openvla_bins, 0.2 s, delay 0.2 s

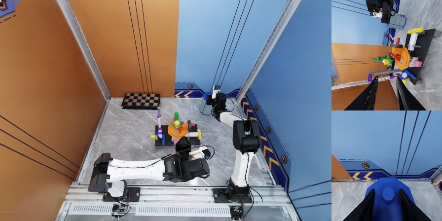R 339 -114 1024, 2 -59 81, 100 2 -1, 50. L 90 154 681, 13 -52 84, 11 85 51, 37. Camera 897, -1 -64 -77

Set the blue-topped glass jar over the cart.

128 128 128 128 128 128 135 128 128 128 128 128 128 99
